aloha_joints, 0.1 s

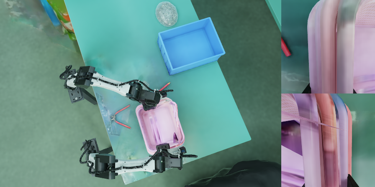R joints -18 111 88 -51 -19 -10, 421 -309 104, 34 24 -91, -4 -96 -26, 40. L joints -33 122 101 -43 2 -34, 429 -54 99, 34 -27 -90, -3 -96 28, 41. Camera 312 -196 1362, 6 18 -98, 95 -32 0
[-0.574, 2.125, 1.758, -0.753, 0.041, -0.597, 0.43, -0.318, 1.941, 1.532, -0.898, -0.336, -0.183, 0.43]

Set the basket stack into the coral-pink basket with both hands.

[-0.589, 2.148, 1.757, -0.762, 0.032, -0.618, 0.00, -0.329, 1.948, 1.489, -0.861, -0.337, -0.202, 0.00]
